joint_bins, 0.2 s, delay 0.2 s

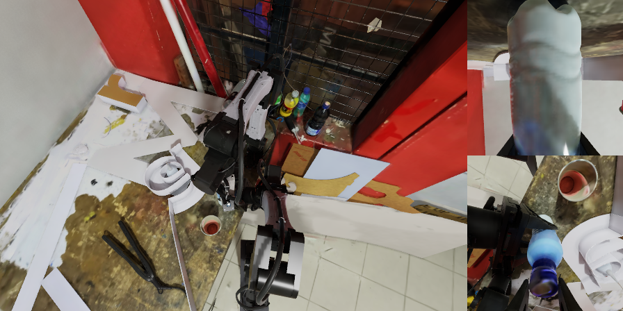R joints 64 89 94 -93 1 -35, 115 -8 221, 3 5 -100, 98 18 4, 28. L joints -98 86 40 -38 -67 98, 122 -6 107, 91 -17 -38, 20 98 2, 49. Camera 78 230 895, 1 -44 -90, -100 -3 0

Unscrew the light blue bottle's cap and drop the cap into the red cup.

128 134 140 127 128 136 51 128 128 128 128 128 128 112
